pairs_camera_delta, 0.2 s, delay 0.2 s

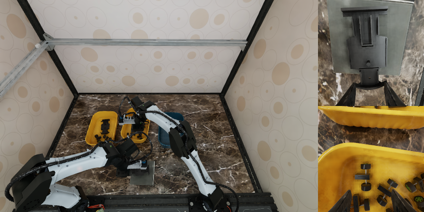R -156 141 938, -45 57 69, -7 -79 61, 60. L -151 334 794, 20 63 75, 5 76 -65, 43. Camera 866, 2 -65 -76

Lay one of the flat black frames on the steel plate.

R: position x=+3 y=+5 z=-4 rotation rx=-2.0 ry=-0.4 rz=-0.4 grip=-13 | L: position x=+9 y=+1 z=-2 rotation rx=-0.1 ry=+3.0 rz=+0.1 grip=-5
